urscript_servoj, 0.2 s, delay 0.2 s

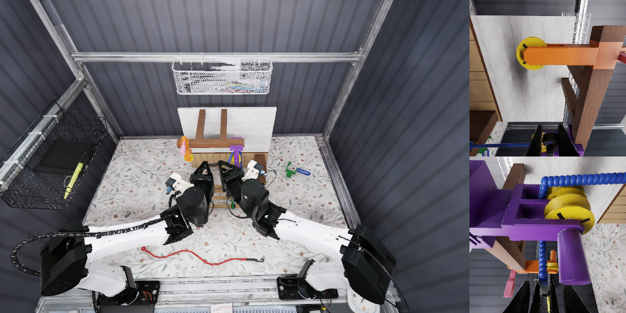R joints 49 74 42 32 18 90, 317 -19 299, 86 51 -1, -1 0 -100, 32. L joints -60 84 50 35 -57 -89, 320 35 301, 100 -5 1, -1 0 100, 13. Camera -131 -53 891, 64 -2 -77, -2 -100 0
servoj([0.8617, 1.2971, 0.7328, 0.5597, 0.3140, 1.5699]) # right
rq_move(166) # right
servoj([-1.0436, 1.4652, 0.8707, 0.6034, -1.0013, -1.5582]) # left
rq_move(220) # left

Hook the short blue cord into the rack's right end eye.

servoj([0.8525, 1.3285, 0.7553, 0.5816, 0.2867, 1.5556]) # right
rq_move(165) # right
rq_move(255) # left
